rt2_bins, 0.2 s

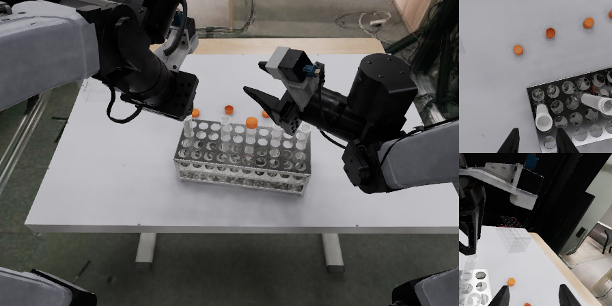R 343 -31 200, 59 81 -2, 74 -52 42, 45. L 329 100 154, 44 -18 -88, -37 -93 1, 35. Camera -56 14 549, 59 0 -81, 0 -100 0

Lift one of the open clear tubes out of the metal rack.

0 128 128 129 127 127 128 135 128 128 128 128 128 128 164
